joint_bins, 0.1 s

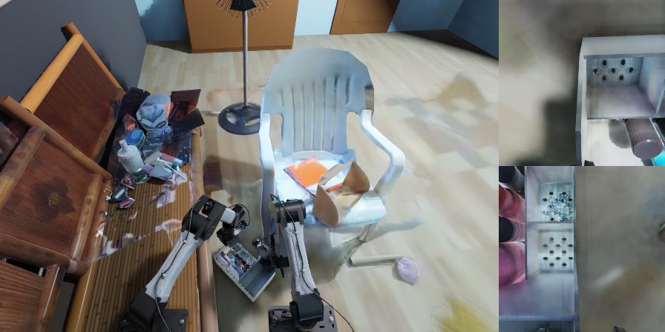R joints 9 155 38 49 -15 -35, 269 -141 111, 30 30 -90, 72 -70 0, 40. L joints -29 167 102 -32 -1 15, 355 37 87, -9 9 -99, -71 -70 1, 3. Camera -109 -60 1222, 65 -1 -76, -2 -100 0

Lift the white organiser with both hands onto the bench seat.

128 128 128 128 128 128 112 128 128 128 128 128 128 0
